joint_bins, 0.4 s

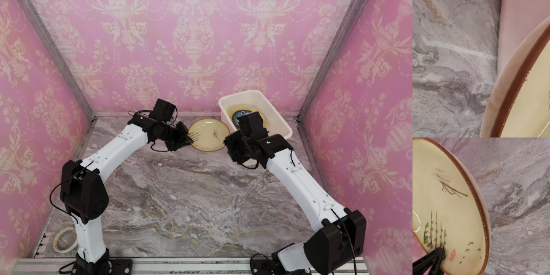R joints 23 83 80 -45 -8 81, 356 -128 246, 54 38 -75, -61 -43 -66, 35. L joints -28 112 103 -45 24 -60, 418 14 195, 28 -61 -75, 32 -67 67, 7. Camera -109 -46 883, 62 0 -78, 0 -100 0

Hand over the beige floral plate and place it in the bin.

132 136 112 157 133 132 98 128 128 128 128 128 128 0
